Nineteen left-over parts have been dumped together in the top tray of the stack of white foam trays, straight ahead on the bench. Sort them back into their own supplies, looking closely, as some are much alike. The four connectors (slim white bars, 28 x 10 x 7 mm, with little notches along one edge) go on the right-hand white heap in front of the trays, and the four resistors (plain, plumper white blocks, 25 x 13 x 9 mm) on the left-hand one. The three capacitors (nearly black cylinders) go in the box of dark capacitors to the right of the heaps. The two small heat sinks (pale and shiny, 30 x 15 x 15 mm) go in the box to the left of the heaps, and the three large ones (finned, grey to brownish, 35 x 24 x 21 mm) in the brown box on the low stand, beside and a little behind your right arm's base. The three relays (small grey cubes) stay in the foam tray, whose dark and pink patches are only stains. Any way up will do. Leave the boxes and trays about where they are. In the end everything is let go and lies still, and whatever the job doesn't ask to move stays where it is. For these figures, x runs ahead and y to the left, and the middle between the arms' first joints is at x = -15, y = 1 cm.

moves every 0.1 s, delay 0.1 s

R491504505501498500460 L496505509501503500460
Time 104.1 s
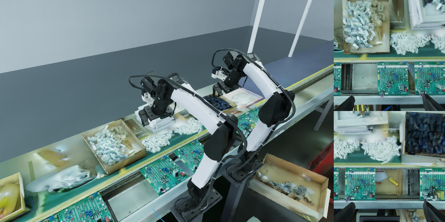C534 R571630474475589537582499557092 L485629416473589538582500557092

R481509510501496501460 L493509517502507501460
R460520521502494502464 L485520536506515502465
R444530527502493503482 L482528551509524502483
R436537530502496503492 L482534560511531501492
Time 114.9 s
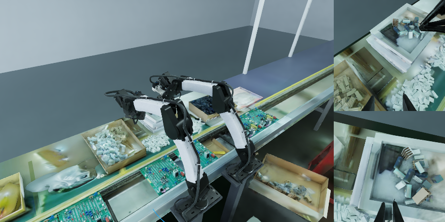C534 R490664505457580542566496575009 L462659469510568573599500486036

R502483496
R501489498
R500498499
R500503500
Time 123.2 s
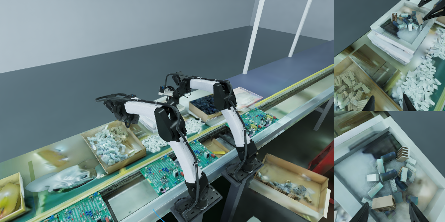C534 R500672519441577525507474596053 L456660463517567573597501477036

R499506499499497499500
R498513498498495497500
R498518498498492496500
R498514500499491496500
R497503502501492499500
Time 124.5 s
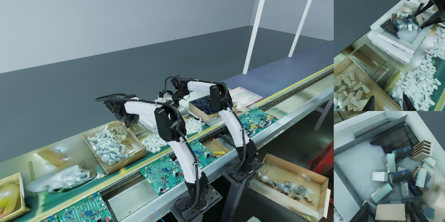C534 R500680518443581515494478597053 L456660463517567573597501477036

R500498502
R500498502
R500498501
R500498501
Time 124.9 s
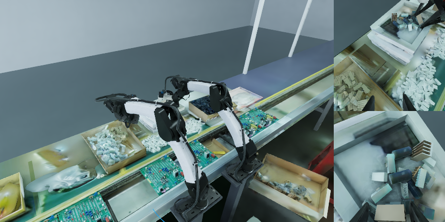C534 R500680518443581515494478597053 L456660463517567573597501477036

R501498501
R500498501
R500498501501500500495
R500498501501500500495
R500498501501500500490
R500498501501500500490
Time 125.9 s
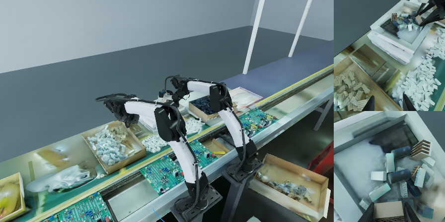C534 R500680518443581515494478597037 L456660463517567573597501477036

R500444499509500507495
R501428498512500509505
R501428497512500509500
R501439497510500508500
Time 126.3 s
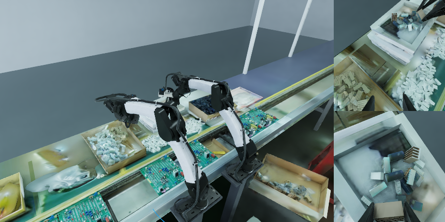C534 R500669519440577520495471596037 L456660463517567573597501477036

R507459495504504504500
R512472494498508501500
R518477492494512500500
R521475493493516501500
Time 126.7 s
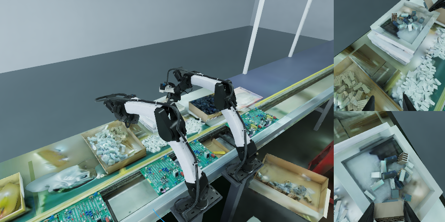C534 R503666517442579521499474596037 L456660463517567573597501477036

R518474494495515502500
R516479492496512502500
R511486492497508501500
R508490493497505501500
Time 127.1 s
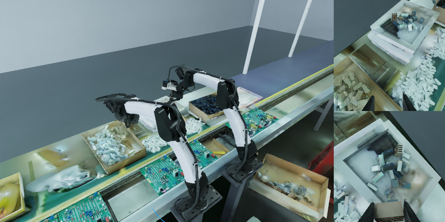C534 R507662517444579524510477597037 L456660463517567573597501477036

R506490494498504501500
R505489494499503501500
R504488494
R504488494
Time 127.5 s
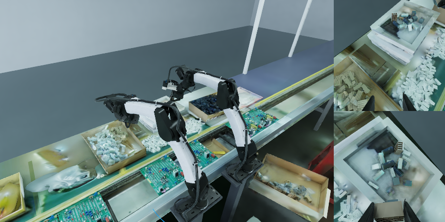C534 R507662517445580524512479597037 L456660463517567573597501477036

R503489495
R502491496
R500496498
R500501499
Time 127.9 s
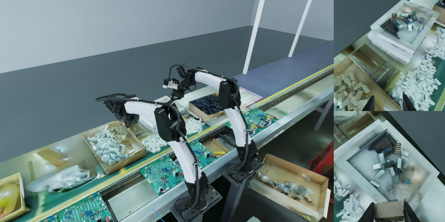C534 R508659516444579525513478597037 L456660463517567573597501477036

R500503499
R499503499
hold
hold
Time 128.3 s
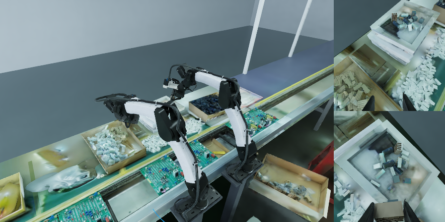C534 R508659516445579525513479597037 L456660463517567573597501477036

hold
R506495500500501500500
R514490501
R533487501501505500500
R550484502502508501500
R564485504503511502500
R569488505503512502500
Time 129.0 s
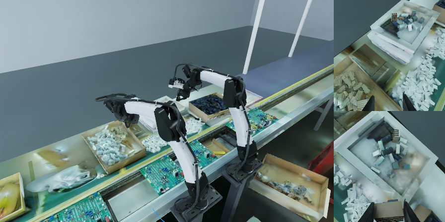C534 R523657515448580529522480595037 L456660463517567573597501477036

R575495503501514500500
R579500502500516499500
R581501502499517498500
R583501502499518498500
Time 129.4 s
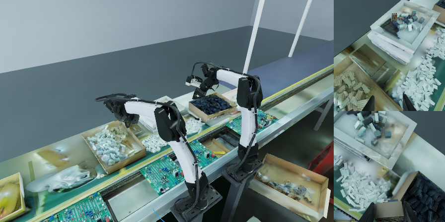C534 R551656515455581538541481589037 L456660463517567573597501477036

R583501500498520497500
R584504496497521496500
R584505494496522496500
R585506493495523496500
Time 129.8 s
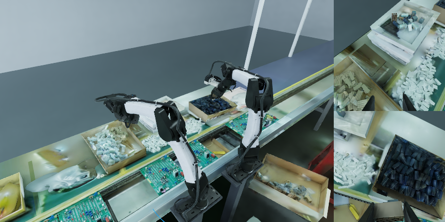C534 R580656514469584545563482576037 L456660463517567573597501477036

R585507491494523496500
R585507490494524497500
R584506487493525497500
R584505485493525498500
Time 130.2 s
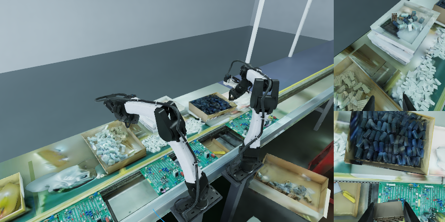C534 R610658510485588545582486556037 L456660463517567573597501477036

R584503485493526498500
R586501488494526498500
R586505487494526499500
R586510484493526500500
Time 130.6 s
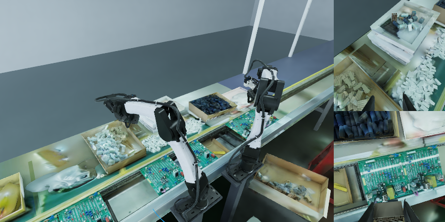C534 R638658503499591541595488529037 L456660463517567573597501477036

R584515479492526501500
R583518478492525502500
R579526473493524502500
R576533470493523502500
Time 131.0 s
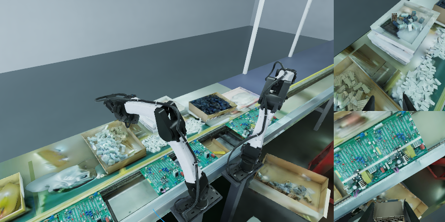C534 R665663493508595531600491501037 L456660463517567573597501477036

R570542466493522503500
R568546465494521502500
R559554462494520503500
R552560459494519503500
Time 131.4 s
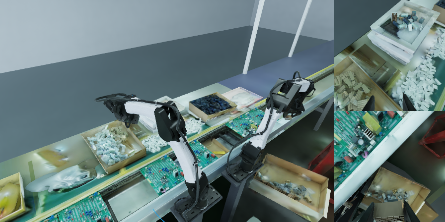C534 R687676480512597523597493476037 L456660463517567573597501477036

R540570455494517505500
R531580451493516507500
R524585451493515508500
R521586453493515508500
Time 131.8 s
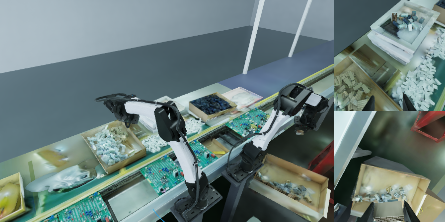C534 R700696465514598517590494458037 L456660463517567573597501477036

R517587457494513508500
R515589459495512507500
R511593463496510506500
R508595467497509505500
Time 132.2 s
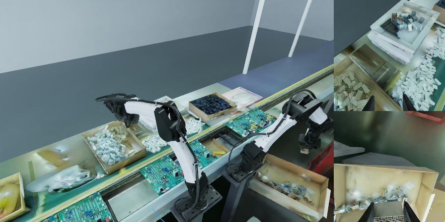C534 R709721452514598512584495445037 L456660463517567572597501477036

R502593473498507505500
R498590478498505506500
R496575485498503505500
R500561492499502503500
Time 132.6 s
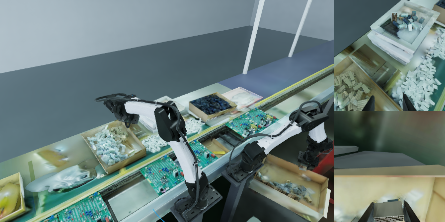C534 R709749444509599509580498440037 L456660463517567572597501477036

R506541497
R509530499
R506523498
R503520498
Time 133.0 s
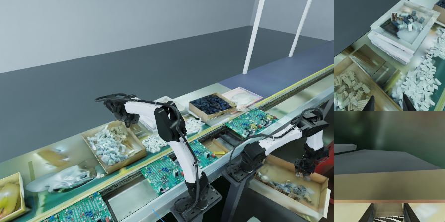C534 R710757444510599509580498440037 L456660463517567572597501477036

R501517497
R502515498
R502514498
R502514498
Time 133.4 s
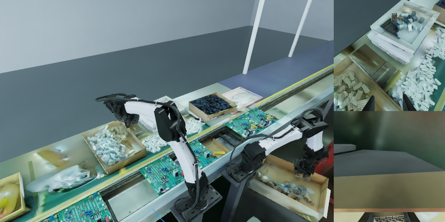C534 R710758444510599509580498440037 L456660463517567572597501477036

R501514497
R501514497
R499511497
R500506499
R502501501
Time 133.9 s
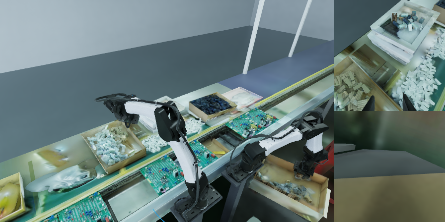C534 R709762443509599509579498439037 L456660463517567572597501477036

R503499501
hold
hold
hold
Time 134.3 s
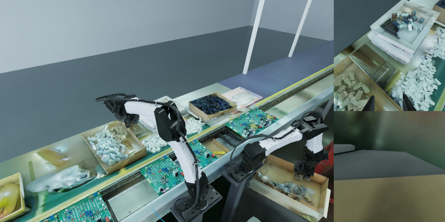C534 R710761444510599509579498439037 L456660463517567572597501477036

hold
R499501500500500500514
R499501500500499500513
R499501500500499500508
hold
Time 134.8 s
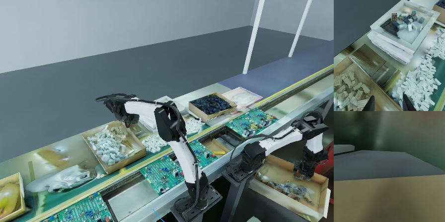C534 R711761444510599509579498439049 L456660463517567572597501477036

R498501500
R498501500
R498488500 L506502510500503500495
R497475500 L512503519500505500495
R497453500 L523506539499500498492
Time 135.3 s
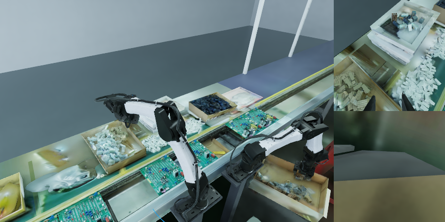C534 R710761444509599509579498439049 L457660464517567572597500477032

R501430501 L535509559497495496494
R510413505501499495500 L543515569494486491500
R512409507502499494500 L544522567490477487500
R502414513502497495500 L540528563487470485500
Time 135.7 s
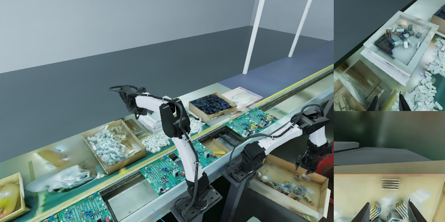C534 R710741444508599508579499439049 L471658485514566574598502480026

R493421519502494496500 L535532562486466485500
R484425531504490497500 L528527562488469489500
R478426544506486496500 L523519560492473493500
R473427553508483496500 L516519547495482496500
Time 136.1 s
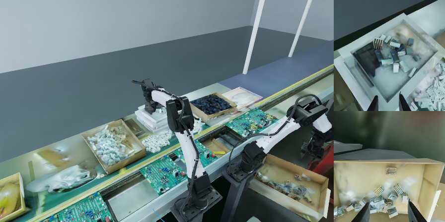C534 R708719450510599510583497444049 L485666506506574567599488505026

R470428555509482496500 L511522537497490498500
R469430555510481496500 L504523523498494499500
R471429556511481496500 L500521514499496500500
R474425558512481495500 L500513509
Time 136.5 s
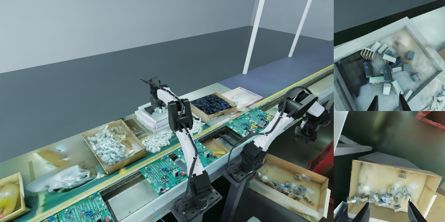C534 R697701465507598517592500461049 L488672514503576565598486512026

R476420560514481494500 L501509507
R472417559515480495500 L502511505
R466416558515480495500 L503510505
R451425553516478496500 L503511504
